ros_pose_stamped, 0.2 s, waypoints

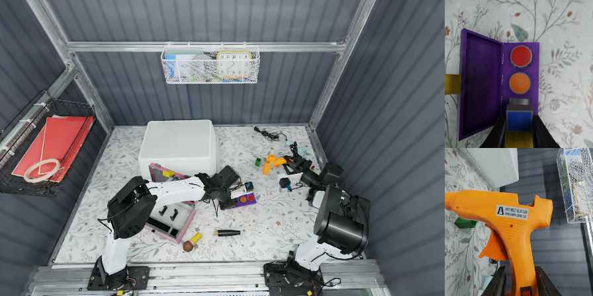R 380 -327 160, 79 60 -10, 16 -5 98, 29. L 272 -109 41, 21 -43 -88, -97 -21 -13, 25. Camera -133 -60 867, 64 0 -77, -2 -100 -1
right_pose: {position: {x: 0.3804, y: -0.3271, z: 0.1598}, orientation: {x: 0.376, y: 0.639, z: 0.621, w: 0.255}}
right_gripper: {position: 0.0292}
left_pose: {position: {x: 0.2717, y: -0.1091, z: 0.0406}, orientation: {x: 0.743, y: -0.622, z: 0.224, w: 0.099}}
left_gripper: {position: 0.0254}

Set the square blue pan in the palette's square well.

right_pose: {position: {x: 0.3802, y: -0.3267, z: 0.1592}, orientation: {x: 0.375, y: 0.640, z: 0.622, w: 0.252}}
right_gripper: {position: 0.0000}
left_pose: {position: {x: 0.2758, y: -0.1103, z: 0.0384}, orientation: {x: 0.742, y: -0.623, z: 0.226, w: 0.101}}
left_gripper: {position: 0.0192}
